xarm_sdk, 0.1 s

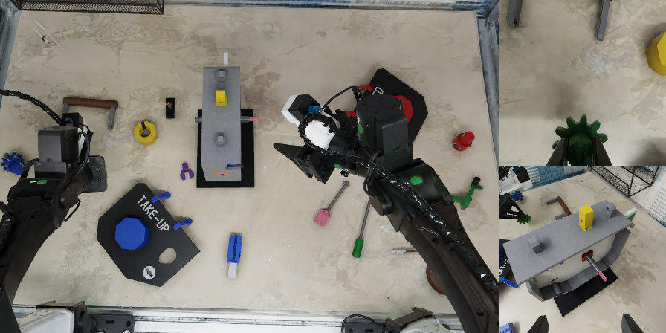R 329 -77 254, 45 73 -52, 86 -50 3, 57. L 316 314 69, 47 6 -88, 10 -99 -1, 17. Camera 33 -11 1002, 30 0 -95, 3 -100 1
right.set_servo_cartesian([328.9, -76.7, 254.0, 176.8, -58.9, 62.4])
right.set_gripper_position(514)
left.set_servo_cartesian([316.3, 313.6, 69.1, -179.6, -28.4, 5.8])
left.set_gripper_position(152)

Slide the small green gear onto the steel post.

right.set_servo_cartesian([329.0, -76.8, 254.3, 176.8, -58.9, 62.4])
right.set_gripper_position(524)
left.set_servo_cartesian([315.0, 313.5, 71.7, -179.6, -28.7, 5.8])
left.set_gripper_position(0)
